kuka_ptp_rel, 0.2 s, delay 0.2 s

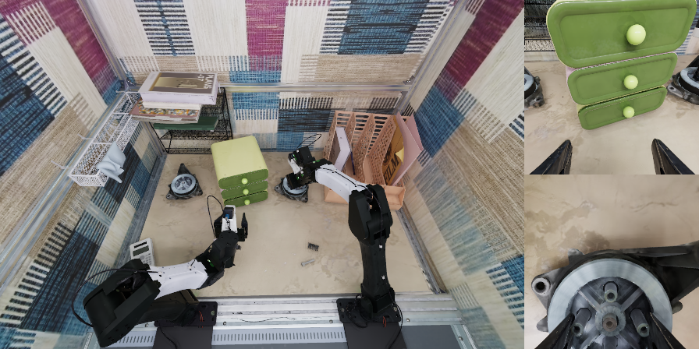R joints 23 126 102 -38 2 1, 498 -109 68, 43 15 -89, 35 -94 1, 63. L joints -46 72 15 41 -41 -10, 296 152 134, 97 -7 -24, -8 -100 -1, 70. Camera -99 53 884, 62 -1 -79, -2 -100 0

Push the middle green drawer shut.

R: PTP_REL {A1 0.05, A2 -0.18, A3 -0.49, A4 0.50, A5 0.45, A6 0.10}
R: GRIP(22.0)
L: GRIP(69.8)
